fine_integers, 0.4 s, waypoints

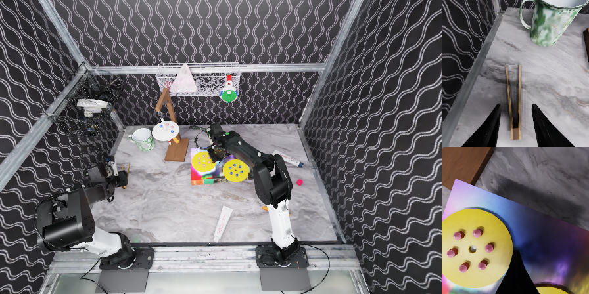R 429 -48 103, 36 19 -91, 45 -90 -1, 0. L 352 426 61, 72 13 -68, 18 -98 0, 45. Camera -126 -70 867, 63 0 -78, -1 -100 -1
42886,-4776,10340,-28983,-6785,-6106,0,35157,42577,6140,-28042,-2586,-12249,4480

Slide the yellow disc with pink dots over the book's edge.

42882,-4635,9942,-29105,-6751,-6038,0,35164,42561,6138,-28044,-2577,-12248,4458
